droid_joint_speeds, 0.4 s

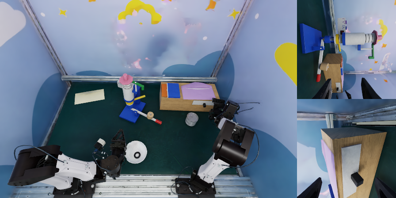R joints -29 98 51 16 -24 75, 432 -480 135, 88 -5 -47, -47 2 -88, 86. L joints -80 83 19 60 -76 -93, 205 73 192, 100 -7 -1, 1 -2 100, 48. Camera -131 -47 880, 63 -2 -77, -1 -100 2

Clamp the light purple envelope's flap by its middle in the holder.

[0.11, 0.30, 0.42, -0.16, 0.10, 0.01, 0.03, 0.00, 0.00, 0.00, 0.00, 0.00, 0.00, 0.49]
